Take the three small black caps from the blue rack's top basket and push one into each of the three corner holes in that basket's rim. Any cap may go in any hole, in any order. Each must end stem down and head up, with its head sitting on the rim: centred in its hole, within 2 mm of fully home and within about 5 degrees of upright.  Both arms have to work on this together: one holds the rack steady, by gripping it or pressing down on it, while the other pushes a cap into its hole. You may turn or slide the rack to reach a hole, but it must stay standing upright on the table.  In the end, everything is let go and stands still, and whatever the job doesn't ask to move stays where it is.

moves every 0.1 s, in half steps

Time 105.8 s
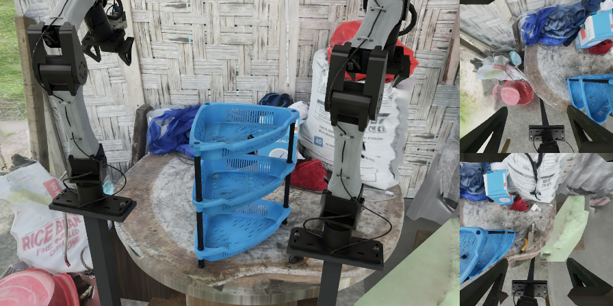C529 R591594513513588547597499475092 L419597558510589544596502473092

R472504499500490500491 L516518498505512492500
R444506499500482500492 L535534493509522487500
R396510496500466500479 L566556484519542474488
R364504491502456498483 L591566477528558462488
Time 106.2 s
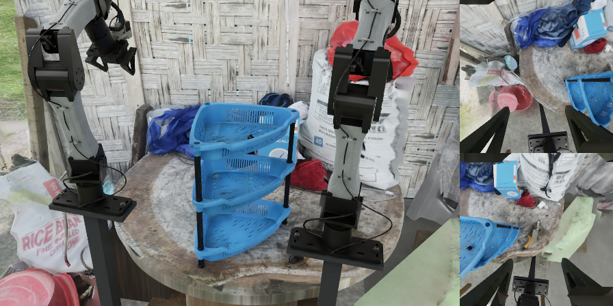C529 R579597514505589546599500490072 L424606558521585548593498463084

R349502487504452498475 L608574468528570455485
R350504488504454498483 L616576465527576452491
R354510490502456498475 L616574465529578451487
R356510492502458500483 L614568463529580451491
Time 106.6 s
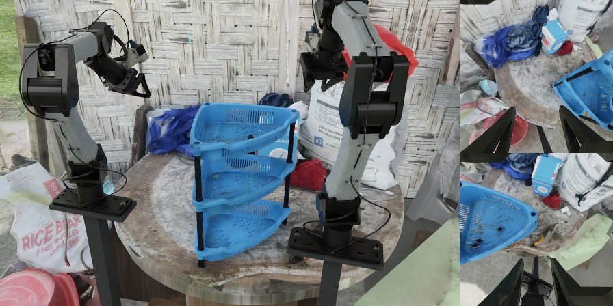C529 R550599513489589545597500523040 L438622556554570547574488434066

R356510492502458500475 L617566457529580451491
R356512496500458500483 L619566455531582449500
R361518501498458498480 L621576449527582448500
R367514503500460498488 L618582443523582450500
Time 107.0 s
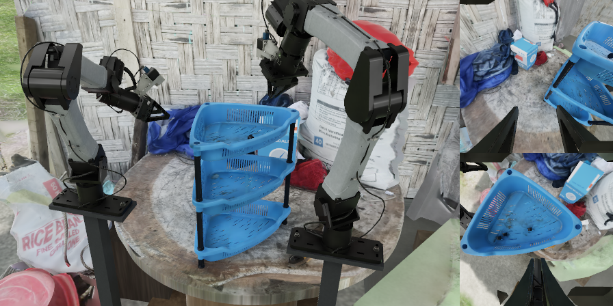C529 R525603511478590537587501550009 L456637554582546533541492409060

R399500504504472500488 L608576440519578454500
R429486505508480503494 L598570439516574455500
R463476508510492505500 L571548447510558463500
R481474508510496505500 L549530450503546472500
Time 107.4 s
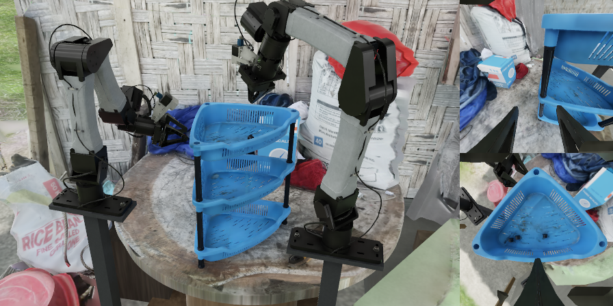C529 R514606510474591533580501560000 L470650549596527508509498400060

R491474509508500505500 L526506464500530482500
R491476509508500505500 L514492475499520488500
R491478509508500505500 L509484485503512490500
R493478507508500503500 L507486489503510492500
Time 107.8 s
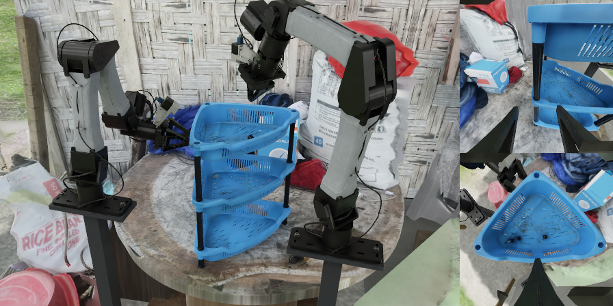C529 R513604511473590534580501560000 L472651547597522501502498400060

R493482505506500503500 L507488489501508494500
R497488506 L505490488501508494500
R500496504 L505492492500506496500
L502494496
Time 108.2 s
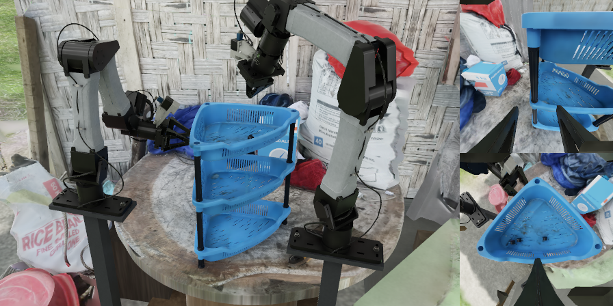C529 R513603511473589536580500560000 L472651546598521499499498400060

L502496498
hold
hold
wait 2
R488522495488510495514 L518504506500500496492
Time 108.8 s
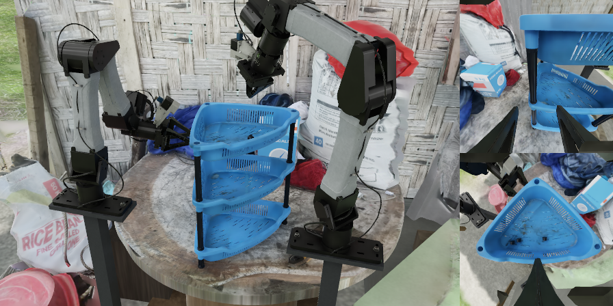C529 R513603511473589536580500560001 L473650546598519498498501400058

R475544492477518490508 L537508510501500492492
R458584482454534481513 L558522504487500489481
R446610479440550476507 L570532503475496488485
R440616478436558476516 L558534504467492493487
